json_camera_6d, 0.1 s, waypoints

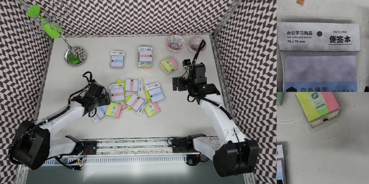R 235 -62 818, -8 -26 96, 99 -14 4, 94. L -228 41 903, 0 -8 100, 98 -18 -2, 95. Camera 891, 0 -34 -94
{"right": {"position": [0.235, -0.062, 0.818], "rotation": [-0.119, -0.957, -0.264, 0.990, -0.135, 0.043], "gripper": 0.094}, "left": {"position": [-0.228, 0.041, 0.903], "rotation": [-0.178, -0.981, -0.074, 0.984, -0.177, -0.015], "gripper": 0.095}}

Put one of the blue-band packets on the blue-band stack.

{"right": {"position": [0.236, -0.062, 0.818], "rotation": [-0.116, -0.957, -0.265, 0.990, -0.132, 0.041], "gripper": 0.094}, "left": {"position": [-0.230, 0.043, 0.904], "rotation": [-0.180, -0.981, -0.077, 0.984, -0.180, -0.008], "gripper": 0.068}}
